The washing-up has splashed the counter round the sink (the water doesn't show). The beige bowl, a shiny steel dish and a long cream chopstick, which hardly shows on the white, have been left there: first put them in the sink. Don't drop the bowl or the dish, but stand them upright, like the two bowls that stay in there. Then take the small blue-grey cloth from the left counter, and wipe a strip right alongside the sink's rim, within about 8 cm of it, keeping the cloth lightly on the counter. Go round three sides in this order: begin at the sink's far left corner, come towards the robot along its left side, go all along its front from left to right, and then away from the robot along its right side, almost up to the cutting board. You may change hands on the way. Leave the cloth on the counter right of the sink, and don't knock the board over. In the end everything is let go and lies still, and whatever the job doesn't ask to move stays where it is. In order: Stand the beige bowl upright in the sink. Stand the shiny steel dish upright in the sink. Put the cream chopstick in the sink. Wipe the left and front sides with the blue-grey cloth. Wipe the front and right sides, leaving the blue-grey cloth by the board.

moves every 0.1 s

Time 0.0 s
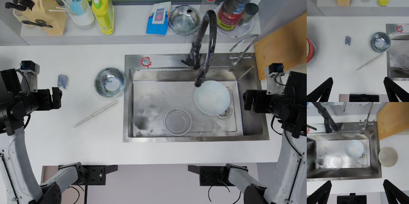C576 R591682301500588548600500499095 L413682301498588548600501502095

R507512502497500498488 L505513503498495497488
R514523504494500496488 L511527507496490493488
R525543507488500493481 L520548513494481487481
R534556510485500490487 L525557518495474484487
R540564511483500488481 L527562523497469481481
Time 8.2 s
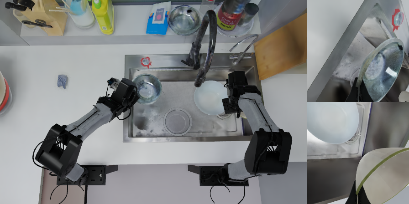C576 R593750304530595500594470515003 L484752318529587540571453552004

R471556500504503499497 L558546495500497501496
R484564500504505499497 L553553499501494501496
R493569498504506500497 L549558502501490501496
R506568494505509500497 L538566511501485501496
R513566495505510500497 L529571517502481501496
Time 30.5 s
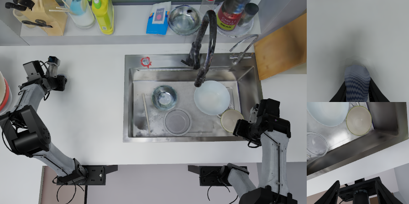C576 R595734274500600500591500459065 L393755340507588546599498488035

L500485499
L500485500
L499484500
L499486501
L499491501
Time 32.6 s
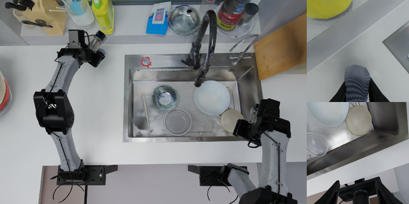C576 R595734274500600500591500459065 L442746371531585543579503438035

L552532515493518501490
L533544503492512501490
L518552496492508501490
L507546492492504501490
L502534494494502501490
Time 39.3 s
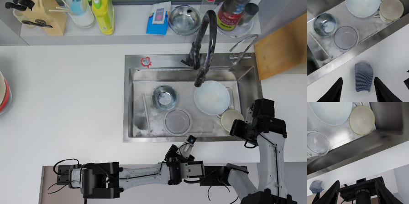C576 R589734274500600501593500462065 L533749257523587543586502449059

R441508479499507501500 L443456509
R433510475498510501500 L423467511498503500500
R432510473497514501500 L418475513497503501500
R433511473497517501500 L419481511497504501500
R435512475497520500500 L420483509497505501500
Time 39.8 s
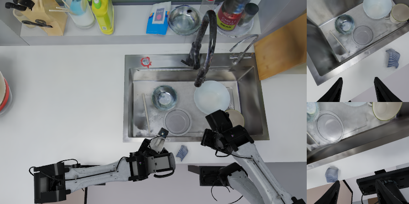C576 R560736264499600501594501467065 L503736262523587543587502450059

R435514478498521500500 L420485507496506501500
R434515482499521499500 L419486507496507502500
R442512488501520500500 L430490503496508502500
R449509495503518502500 L441495500496508503500
R468505500503515503500 L466502494496509504500
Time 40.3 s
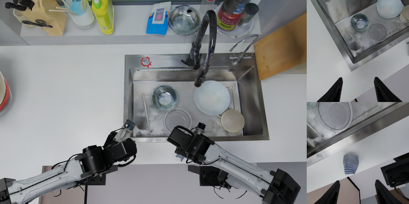C576 R538742256502600498590497456065 L475728268525587543587500450059

R483502502502511502500 L483507492496508504500
R493500503502508501500 L495509491496507503500
R496499503501505500500 L498508492496505501500
R497499502 L499507493497504500500
R497499502 L499506494497504499500
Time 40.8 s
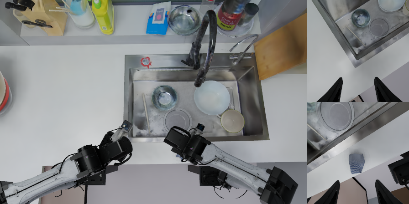C576 R536742256500600499586499448065 L472729267523589539584502446059

L500504495498503499500
L501500498
L502498500
L501498501
hold
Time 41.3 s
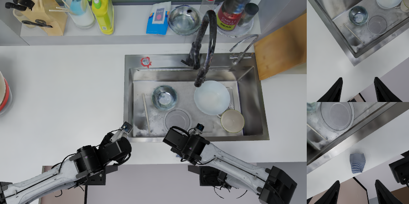C576 R535742256501600499585499448065 L472730265525590537583501444059

hold
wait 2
R497505496501507500500
R494509491500514500500
R494518492500513500500
R499525495500510500500
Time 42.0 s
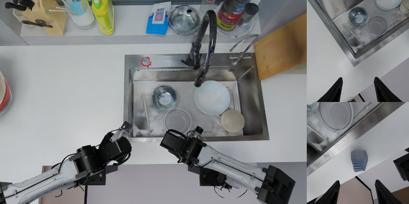C576 R533744255500600500581499441065 L473729266525589537583500444059

R503533498499506499500
R502537499500504500500
R500532500
R499526500
R498515501
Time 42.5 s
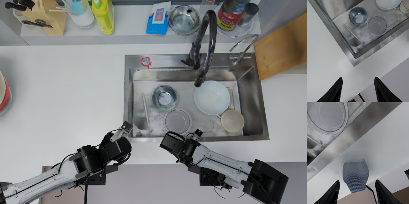C576 R533755254502600499578498438065 L473729266525589537583500444059

R499510501
R502507499
R504506498
R506506497
R507506497
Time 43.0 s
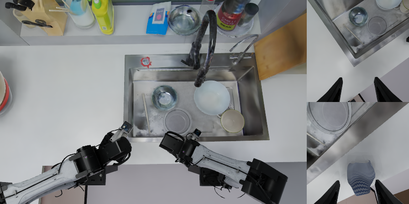C576 R532756255499600500578500438065 L473729266525589537583500444059

R506505497
R503502499
R501501500500500500460
R500500500500500500460
R501500500500500500460
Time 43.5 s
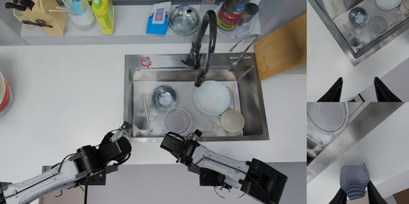C576 R533757254501600499578499438036 L473729266525589537583500444059

R500500500500500500464
R500500500500500500465
R500500500500500500465
R500503500
R500506500
R514506502500493500490
R528506504500486500490
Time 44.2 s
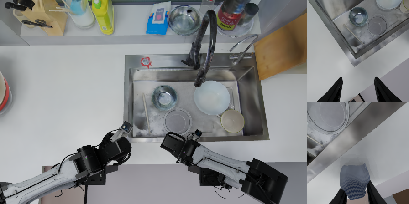C576 R534757255499600500579501439035 L472729266525589538583500444059

R546506505500477499490
R560507505499470496490
R567507501498465494490
R571508498498462493490
R574508493497466491490
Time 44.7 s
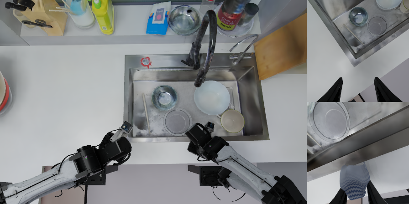C576 R552757261492600505591509460035 L472729266525589538583500444059

R574508489496471491490
R573508485494477491490
R571509482493481492490
R567508480492482493490
R563508482493482495490
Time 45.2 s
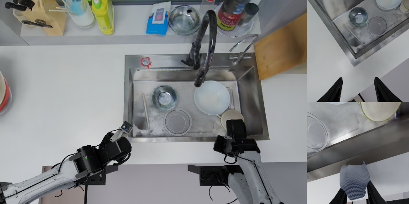C576 R580757263497600506594505465035 L472729266525589538583500444059

R559507484494482496490
R558507488495483497490
R557506492496488498490
R558506496498495498490
R559505497499501498490
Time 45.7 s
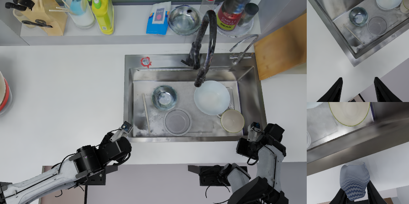C576 R604757259497600501593503464035 L472729266525589538583500444059

R559505498499506498490
R560505500499509497490
R562505501500512497490
R562506500500514496490
R564506500500516496490
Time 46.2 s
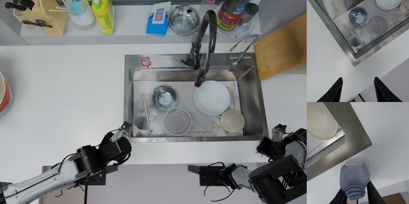C576 R626757259496600499585503447035 L472729266525589538583500444059

R563506502500517497490
R563506504500519497490
R548506518501521498490
R532506531501522498490
R514506546502523499490
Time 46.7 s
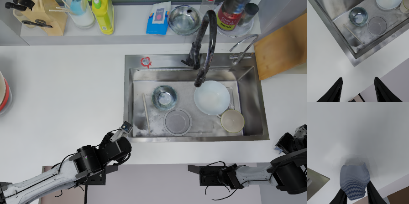C576 R646757263500600497570498428034 L472729266525589538583500444059

R503505557502523501490
R498505564504525502490
R495505566504526502490
R493504565506526504490
R493504565508525505490
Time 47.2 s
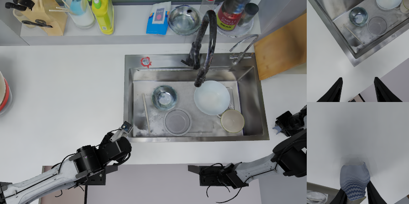C576 R648757286503600496550495414034 L472729266525589538583500444059

R493503565513522508490
R492502567517518510490
R491502569520515511490
R490502572521512512490
R490502574522511511490
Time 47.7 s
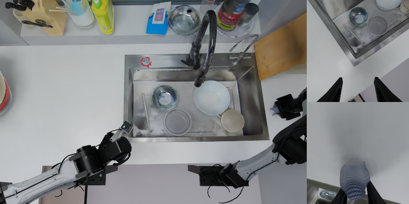C576 R647756308498599511532511406034 L472729266525589538583500444059

R492501575523510510490
R493502570522509509490
R494502565521507508490
R496502547515505506490
R497502531510503505490
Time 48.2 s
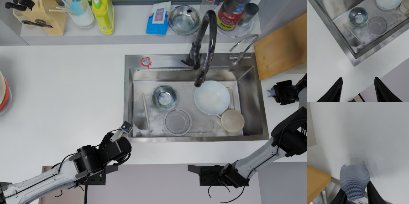C576 R645755328493595530522531407034 L472729266525589538583500444059

R498501518506501504490
R499500513505500503490
R499498512505499502518
R499496511504499502518
R499497511504499502517
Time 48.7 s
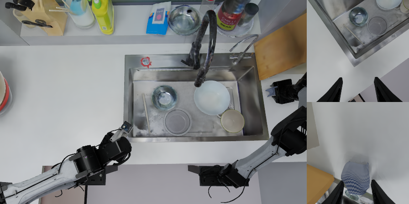C576 R645756329492595531520532407051 L472729266525589538583500444059

R499496511504499502500
R499496511504499501500
R499495511505498501500
R499495511505498501500
R499495511505498501500
R500496510504499501500
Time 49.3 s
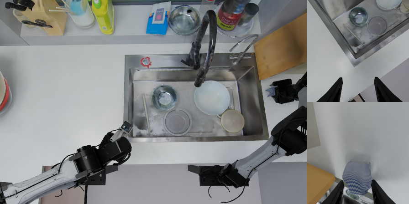C576 R644755330491594533519534408051 L472729266525589538583500444059

R501497509503499500500
R501499506
R500500502
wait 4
R501485496
R502470493
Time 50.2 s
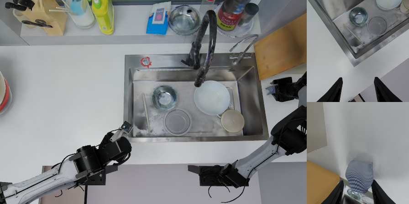C576 R644754332490593535520536409051 L472729266525589538583500444059

R500456484499499498500
R497446476498497496500
R488442453493491489500
R481444434488485482500
R474454418483480476508
